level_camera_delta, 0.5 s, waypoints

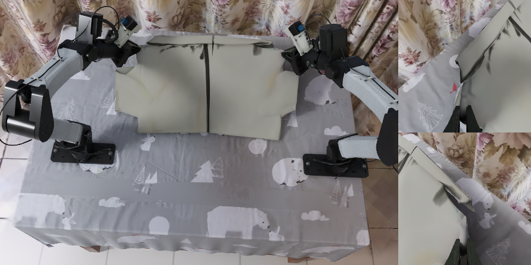R 274 971 735, -57 57 59, 72 -1 69, 9. L -195 983 762, 66 59 46, 56 1 -83, 9. Camera 1144, 0 90 43, 100 0 0

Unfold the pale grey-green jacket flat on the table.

R496414492510496506491 L510412486511503491491
